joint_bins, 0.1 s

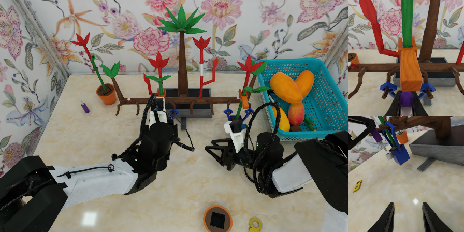R joints 17 116 31 65 -42 11, 355 -80 53, 48 85 -24, 75 -53 -40, 35. L joints -42 100 47 34 -41 -12, 407 82 156, 97 0 -23, 0 -100 -1, 16. Camera -2 -1 710, 59 7 -80, 4 -100 -5

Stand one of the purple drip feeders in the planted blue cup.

128 128 128 128 128 128 96 128 128 128 126 129 124 0
